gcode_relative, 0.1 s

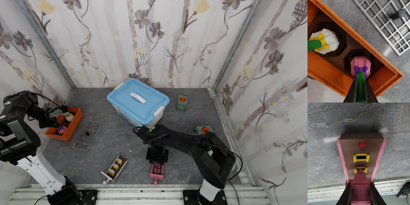R 143 -84 56, -27 -1 -96, -14 -99 5, 27. L 344 494 110, 8 -15 -99, -85 -53 2, 14. Camera -57 -60 803, 63 -1 -77, 0 -100 1

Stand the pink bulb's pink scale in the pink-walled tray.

T1 G91 G1 X-0.4 Y0.5 Z-0.8 A0.0 B0.0 C0.1 S23.9
T2 G91 G1 X0.0 Y0.0 Z0.0 A0.0 B0.0 C0.0 S0.0
